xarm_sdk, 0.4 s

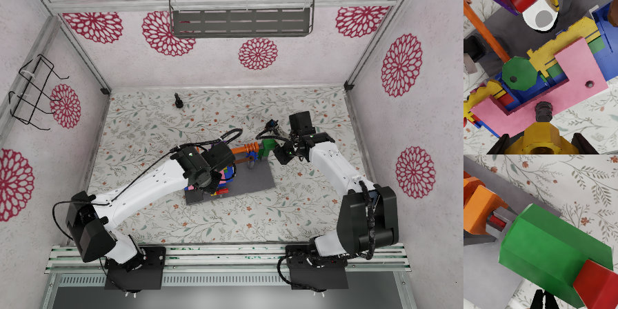R 353 -193 117, 35 32 -88, 67 -75 0, 0. L 226 64 156, 23 5 -97, -37 -92 -13, 51. Camera -42 -35 905, 44 1 -90, -1 -100 -2
right.set_servo_cartesian([353.1, -192.9, 117.4, -179.9, -28.4, 41.7])
right.set_gripper_position(0)
left.set_servo_cartesian([226.4, 63.9, 156.2, -172.3, -11.3, -23.2])
left.set_gripper_position(470)

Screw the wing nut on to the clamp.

right.set_servo_cartesian([353.0, -192.8, 117.3, -179.9, -28.4, 41.7])
left.set_servo_cartesian([229.9, 62.0, 145.3, -172.3, -11.3, -22.7])
left.set_gripper_position(93)
